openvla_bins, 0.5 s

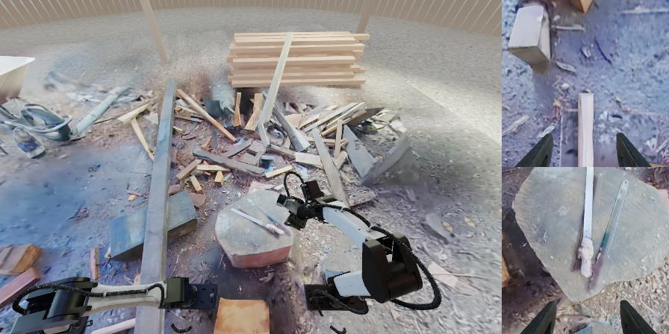R 165 220 836, -44 41 80, 45 -67 59, 58. L -686 658 761, -39 69 61, -26 -72 64, 58. Camera 1157, -2 -66 -75

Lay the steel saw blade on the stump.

128 128 128 128 128 128 159 128 128 128 128 128 128 159
